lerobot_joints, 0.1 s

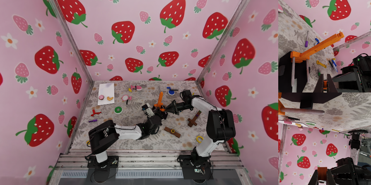R joints 4 100 67 -51 -66 88, 307 -132 153, -1 92 -40, -99 -7 -14, 13. L joints -65 101 53 34 -43 -64, 298 -71 186, 91 -36 -18, -8 -59 80, 7. Camera -118 62 886, 63 0 -78, -1 -100 -1
{"right_j1.pos": 4.3, "right_j2.pos": 99.5, "right_j3.pos": 66.8, "right_j4.pos": -50.5, "right_j5.pos": -66.2, "right_j6.pos": 88.4, "right_grip.pos": 14, "left_j1.pos": -65.1, "left_j2.pos": 100.5, "left_j3.pos": 52.6, "left_j4.pos": 33.7, "left_j5.pos": -42.9, "left_j6.pos": -64.4, "left_grip.pos": 7}

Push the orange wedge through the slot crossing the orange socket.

{"right_j1.pos": 4.4, "right_j2.pos": 99.4, "right_j3.pos": 66.7, "right_j4.pos": -50.4, "right_j5.pos": -66.0, "right_j6.pos": 88.5, "right_grip.pos": 0, "left_j1.pos": -65.1, "left_j2.pos": 100.5, "left_j3.pos": 52.6, "left_j4.pos": 33.8, "left_j5.pos": -42.9, "left_j6.pos": -64.4, "left_grip.pos": 31}
